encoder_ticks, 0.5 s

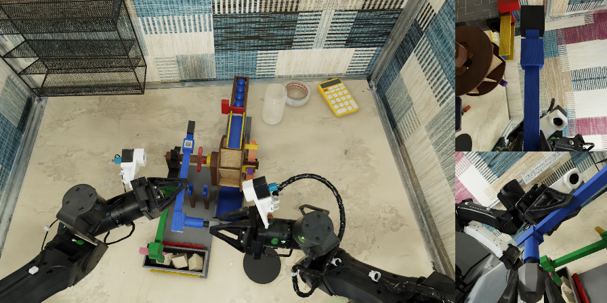R joints 33 75 15 69 -49 44, 192 -28 218, 14 99 9, 79 -5 -62, 25. L joints -27 74 29 44 40 -80, 276 41 237, 37 -93 -2, -13 -8 99, 14. Camera 19 -46 827, 49 -2 -87, -5 -100 -1
2429,2905,2224,2834,1494,2553,25,1735,2886,2377,2546,2509,1143,14

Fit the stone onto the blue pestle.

2453,2933,2245,2847,1513,2545,0,1735,2886,2374,2546,2509,1144,0
